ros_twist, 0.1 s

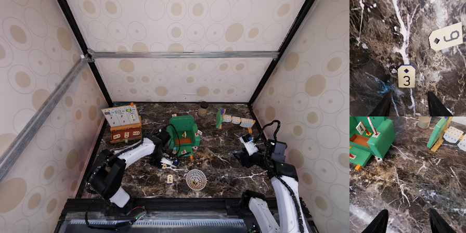R 221 -282 174, 64 34 -69, 46 -89 -1, 55. L 215 138 52, -2 -10 -99, -95 32 -1, 51. Camera -123 63 884, 64 -1 -77, -1 -100 1

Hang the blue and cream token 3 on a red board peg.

right_twist: {linear: {x: -0.005, y: 0.002, z: 0.008}, angular: {x: 0.00, y: -0.02, z: 0.03}}
right_gripper: {position: 0.055}
left_twist: {linear: {x: 0.006, y: -0.001, z: 0.005}, angular: {x: -0.01, y: -0.03, z: -0.01}}
left_gripper: {position: 0.052}
